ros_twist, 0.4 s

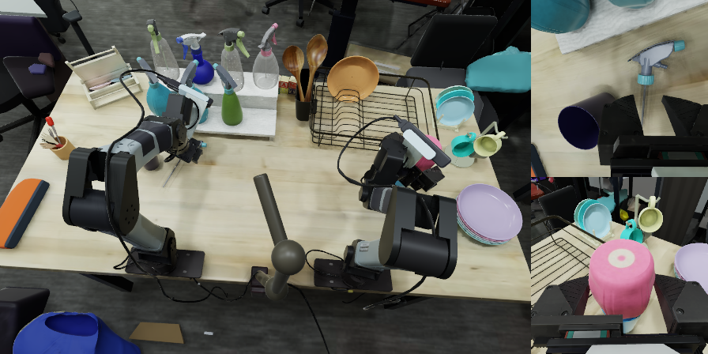R 317 -432 144, 59 -77 -23, -79 -61 0, 92. L 329 263 65, 40 20 -90, -27 -91 -32, 42. Camera -186 -20 849, 49 2 -87, 7 -100 1

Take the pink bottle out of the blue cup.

right_twist: {linear: {x: 0.001, y: 0.001, z: 0.000}, angular: {x: 0.00, y: 0.00, z: 0.00}}
right_gripper: {position: 0.093}
left_twist: {linear: {x: -0.001, y: -0.001, z: -0.001}, angular: {x: 0.00, y: 0.00, z: 0.00}}
left_gripper: {position: 0.042}
